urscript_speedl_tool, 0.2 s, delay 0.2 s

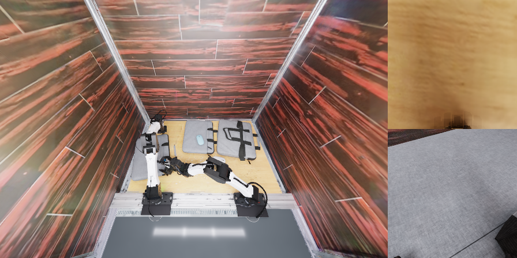R -253 869 339, -87 40 29, 31 0 95, 81. L -322 890 695, -6 93 37, 99 2 11, 8. Camera 907, -1 78 63, 100 1 0

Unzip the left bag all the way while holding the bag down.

speedl(in_tool([0.001, 0.002, 0.000, 0.00, 0.00, 0.00]), a=5) # right
rq_move(35) # right
speedl(in_tool([0.008, -0.001, -0.008, 0.01, 0.02, 0.00]), a=5) # left
rq_move(255) # left
